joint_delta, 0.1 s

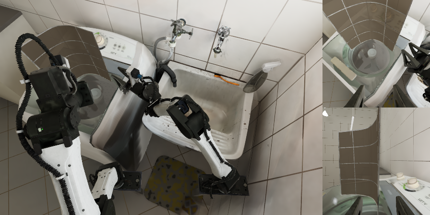R joints 44 142 89 78 -17 8, 421 249 520, 42 81 41, 89 -46 0, 45. L joints 17 56 90 -70 -2 -1, 227 309 675, 75 28 -59, 34 -94 -1, 40. Camera -82 22 1140, 47 3 -88, 4 -100 -1

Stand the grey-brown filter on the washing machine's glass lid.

R484427438511469507501 L500500500500500500501
